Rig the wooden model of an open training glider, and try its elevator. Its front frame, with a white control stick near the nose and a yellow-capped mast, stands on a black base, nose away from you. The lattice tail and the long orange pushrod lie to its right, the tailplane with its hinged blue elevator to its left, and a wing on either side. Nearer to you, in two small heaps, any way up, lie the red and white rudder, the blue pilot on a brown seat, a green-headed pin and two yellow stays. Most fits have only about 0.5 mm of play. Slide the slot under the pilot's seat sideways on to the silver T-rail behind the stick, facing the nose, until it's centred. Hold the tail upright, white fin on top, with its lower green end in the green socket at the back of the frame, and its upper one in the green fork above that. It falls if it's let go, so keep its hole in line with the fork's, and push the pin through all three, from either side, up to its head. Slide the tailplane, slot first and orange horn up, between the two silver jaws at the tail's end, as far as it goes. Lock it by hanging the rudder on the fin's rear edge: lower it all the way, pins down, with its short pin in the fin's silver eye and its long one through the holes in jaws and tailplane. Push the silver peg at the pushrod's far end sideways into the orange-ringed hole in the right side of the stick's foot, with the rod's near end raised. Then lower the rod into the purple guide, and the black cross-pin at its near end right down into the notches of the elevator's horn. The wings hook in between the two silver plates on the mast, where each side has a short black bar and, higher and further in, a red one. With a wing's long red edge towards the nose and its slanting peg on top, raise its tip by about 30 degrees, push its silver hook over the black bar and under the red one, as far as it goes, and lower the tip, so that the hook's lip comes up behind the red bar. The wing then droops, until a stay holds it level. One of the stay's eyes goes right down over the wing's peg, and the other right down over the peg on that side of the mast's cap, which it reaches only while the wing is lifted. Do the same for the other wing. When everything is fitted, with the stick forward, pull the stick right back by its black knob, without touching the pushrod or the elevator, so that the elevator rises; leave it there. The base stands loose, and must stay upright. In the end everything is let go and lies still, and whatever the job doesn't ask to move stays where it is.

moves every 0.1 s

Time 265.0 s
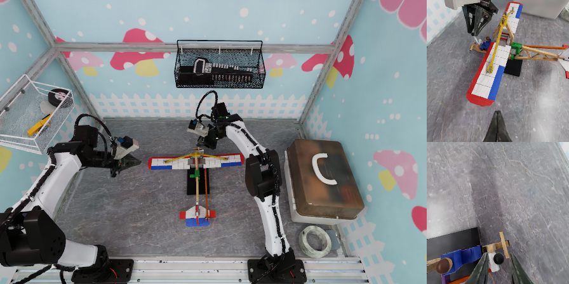C552 R485693400436575515518495598025 L433670358575559531539499408000

R500503500
R500503500
R500503500
R500503500
R500503500
R501503500
R500503500
R500503500
R500503500
R500502500
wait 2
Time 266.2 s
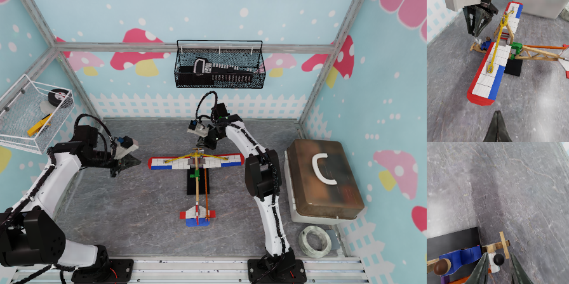C552 R485694400436575515518496598025 L433670358575559531539499408000

hold
hold
R501499500500500500490
R502499500500500500490
R501499498500500501494
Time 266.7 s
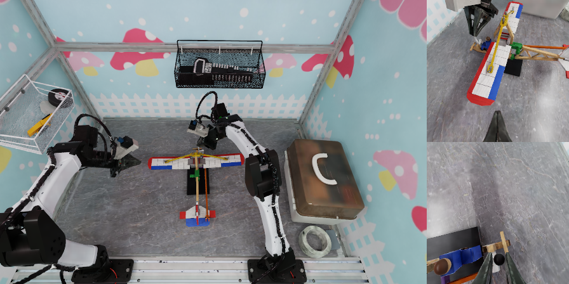C552 R485694400436575515518496598016 L433670358575559531539499408000

R500498495
R500498493
R500494491
R500488490
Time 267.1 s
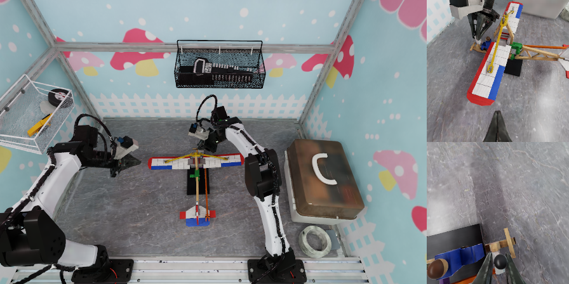C552 R486699398437577512518499598016 L433670358575559531539499408000

R499483490503499502500
R498477491505499502500
R497477491506499503500
R497478489505499503500
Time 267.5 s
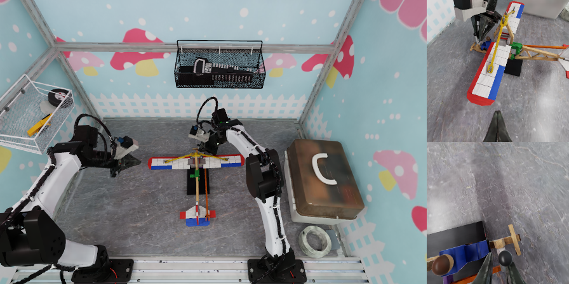C552 R487699397437577513518498598016 L433670358575559531539499408000

R496480488504499502500
R496483487
R496485486
R496486487
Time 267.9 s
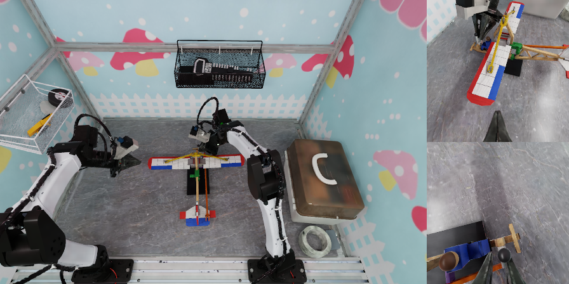C552 R487698396437576515519496598016 L433670358575559531539499408000

R495486487
R495487488499498502500
R495487488499498502500
R495487488499498502500
R495487488499498502500
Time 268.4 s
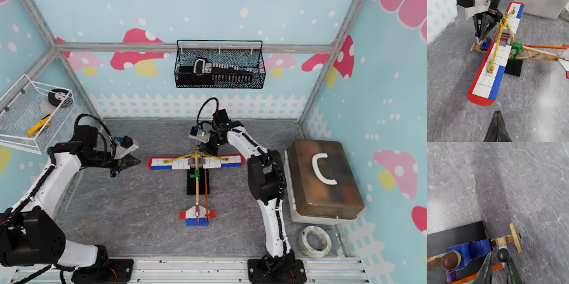C552 R487698396437576516519496598016 L433669358575559531539499408000

R495487489499498502500
R496488492
R497490495
R498495497
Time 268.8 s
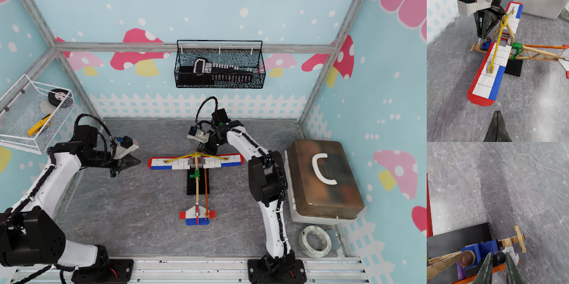C552 R486695393437576515518496598016 L433669358575559531539499408000

R499498499
hold
R501500501500500500507
R503501503499501499507
R506497503
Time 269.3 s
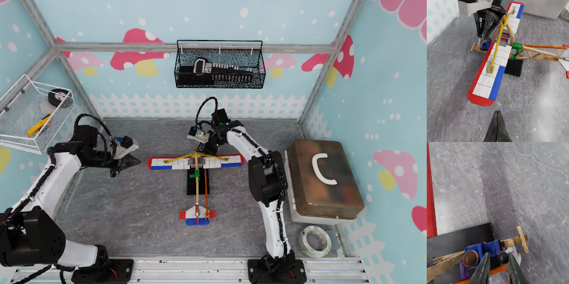C552 R486695393436576513518498598022 L433669358575559531539499408000

R510494505500501499500
R513490505
R516486507
R517482508
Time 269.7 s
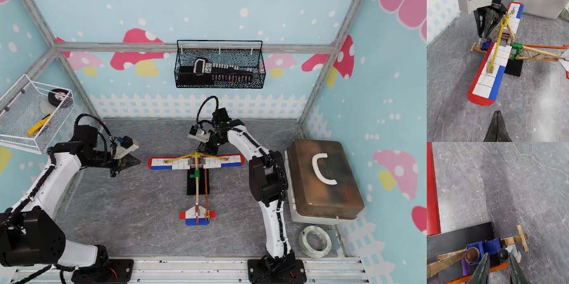C552 R487694392436576512518499598022 L433669358575559531539499408000

R518480511503501499500
R515485512504501499500
R513491514505502498500
R512496514505502498500
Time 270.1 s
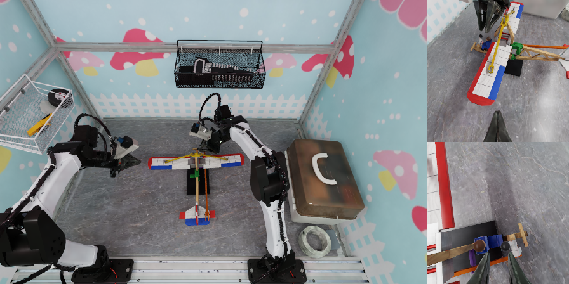C552 R488690391435576510516501599022 L433669358575559531539499408000

R511497515505502498500
R511496516506502498500
R511496517506503498500
R510498516505503498500
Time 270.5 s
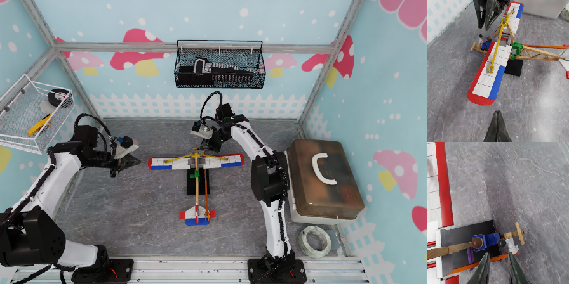C552 R490689393435575511517500599022 L433669358575559531539499408000

R507501512504502498500
R503503508503501498500
R501505505
R500506503
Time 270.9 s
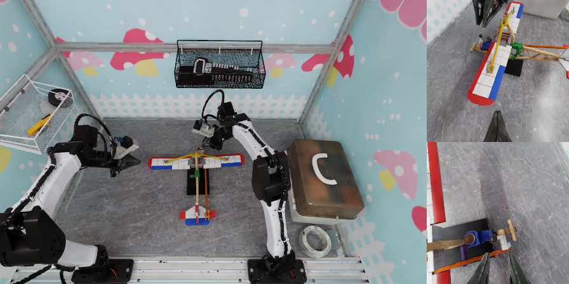C552 R491688395436576514518496598022 L433669358575559531539499408000

R500505502
R499505501
R499505500
R499505499
R499505499
R499505499
R499505499
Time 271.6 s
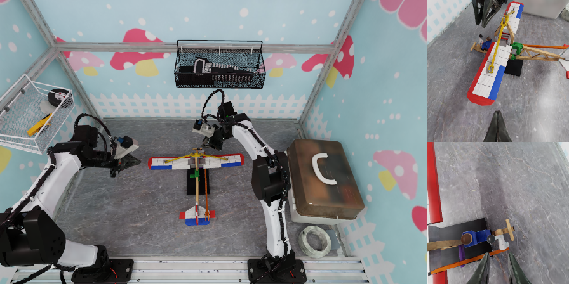C552 R491688395436576515518496598022 L433669358575559531539499408000

R499504499
R499502499
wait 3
R508493499
R517487500
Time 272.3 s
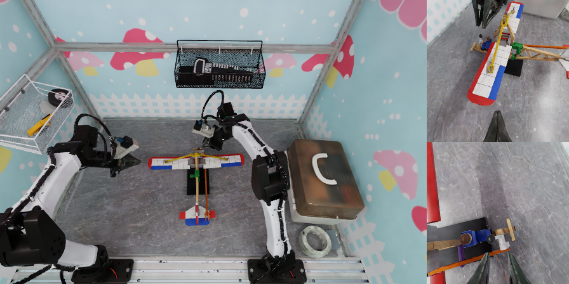C552 R491689395437576514518496598022 L433669358575559531539499408000

R529483495499500501500
R539480490499500502500
R541478483498499503500
R540473475499498505500
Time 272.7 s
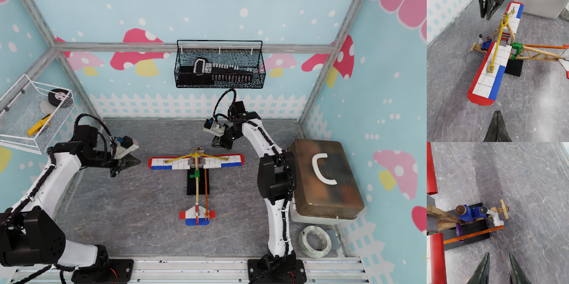C552 R502688396438577514520498598022 L433669358575559531539499408000

R536469470500497506500
R536470467500497507500
R525475473500497506500
R524477472500498507500
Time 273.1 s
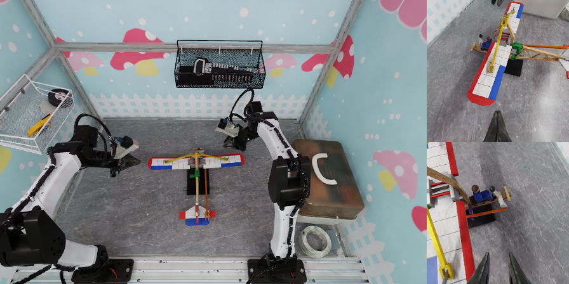C552 R515682390435574515521499598022 L433669358575559531539499408000

R524478469500498507500
R529477463499498508500
R523477471500499507500
R521476469501499508500
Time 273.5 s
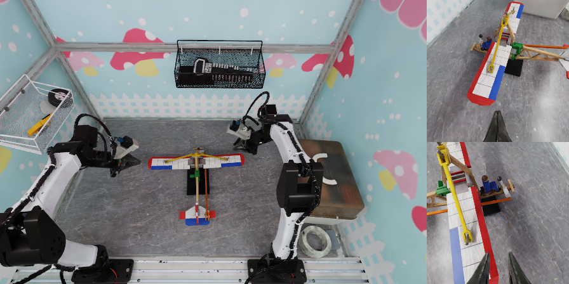C552 R525678384432572516523500597022 L433669358575559531539499408000

R520479465501498508500
R521479461501499509500
R518479467501499508500
R512480470501499508500
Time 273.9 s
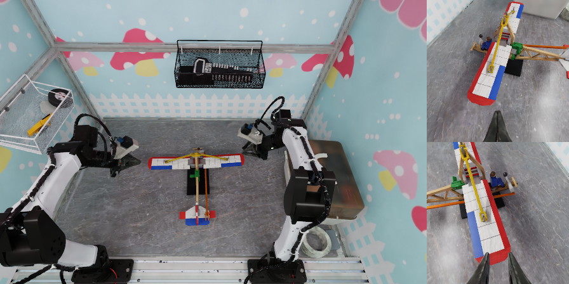C552 R533675377429568518524499597022 L433669358575559531539499408000

R507483472501499507500
R506486472500499507500
R506486475500500507500
R504485478501500506500
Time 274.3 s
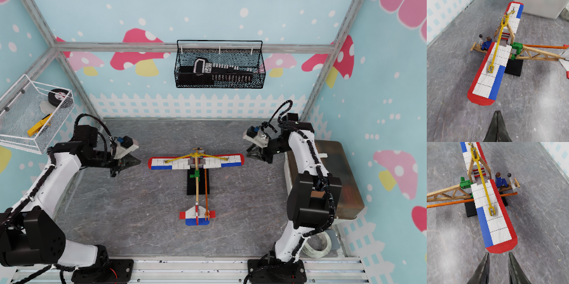C552 R536673372427565519524499597022 L433669358575559531539499408000

R501488480500499506500
R500488481500499505500
R501488481500500506500
R501489480499500506500
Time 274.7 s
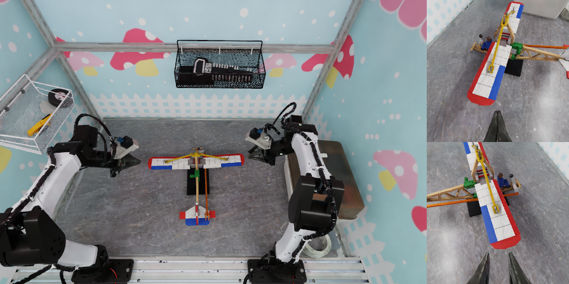C552 R538672370426564520525499597022 L433669358575559531539499408000

R502488480500500506500
R499488483500500505500
R497490485499500504500
R496490487499500504500
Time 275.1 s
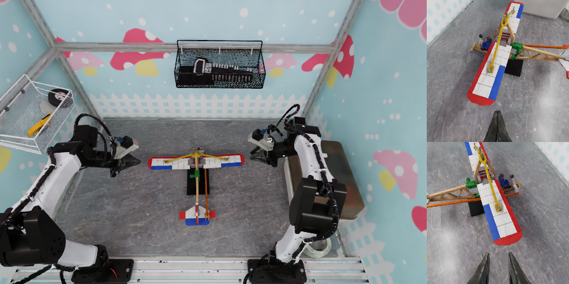C552 R539671369425563521525498597022 L433669358575559531539499408000

R496491488499500504500
R496491488499500504500
R496491488499500504500
R497492490499500503500
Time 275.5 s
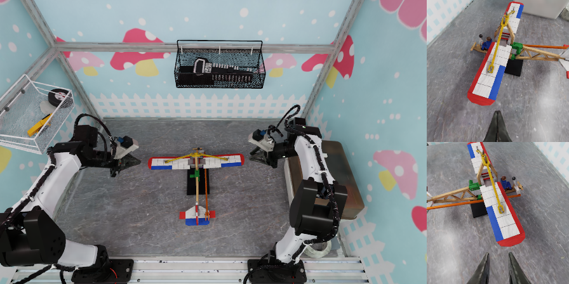C552 R538670367424562520525499597022 L433669358575559531539499408000

R498495494
R499499497
R500502499
hold
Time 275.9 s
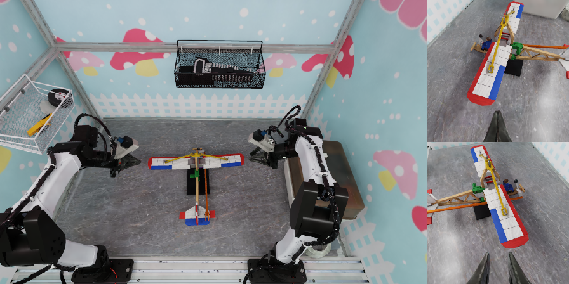C552 R537669366423560520525500597022 L433669358575559531539499408000

hold
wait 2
L500500500500500500525
L500500500500500500525
L500500500500500500517
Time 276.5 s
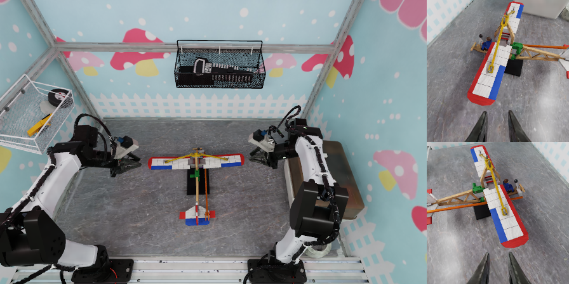C552 R538669366423560520525500597022 L433669358575559531539499408024

hold
hold
hold
hold
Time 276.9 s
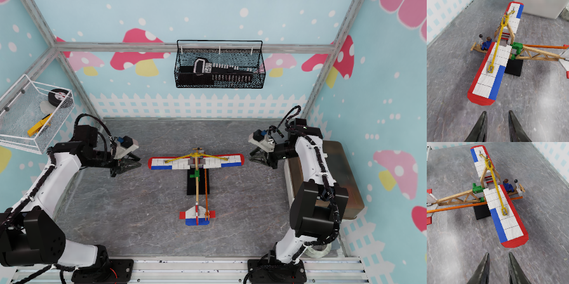C552 R538669366423560520525500597022 L433669358575559531539499408025

hold
hold
hold
hold
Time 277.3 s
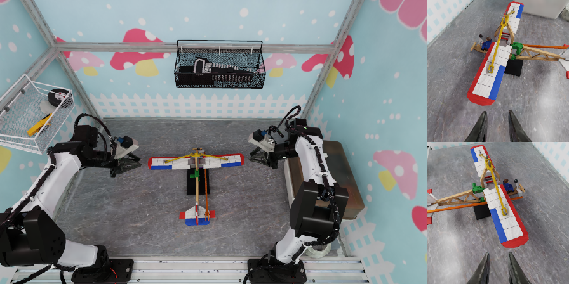C552 R538669366423560520525500597022 L433669358575559531539499408025

hold
hold
hold
hold
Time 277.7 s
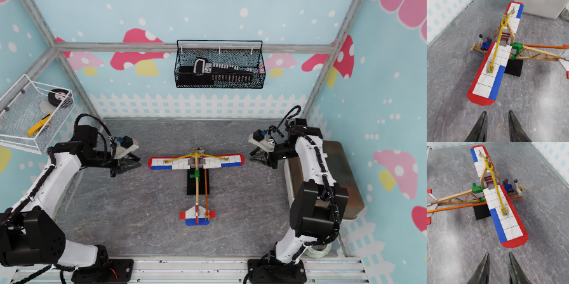C552 R538669366423560520525500597022 L433669358575559531539499408025

done
